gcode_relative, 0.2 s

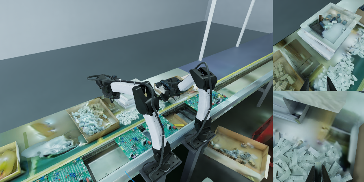R 432 -200 48, 71 17 -68, 33 -94 10, 10. L 498 154 187, 54 -52 -67, -70 -72 0, 27. Camera -310 550 824, 67 -48 -56, -58 -82 0

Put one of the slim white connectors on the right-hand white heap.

T1 G91 G1 X-0.1 Y0.2 Z-1.1 A0.0 B0.0 C0.0 S4.0
T2 G91 G1 X0.0 Y0.0 Z0.0 A0.0 B0.0 C0.0 S27.2
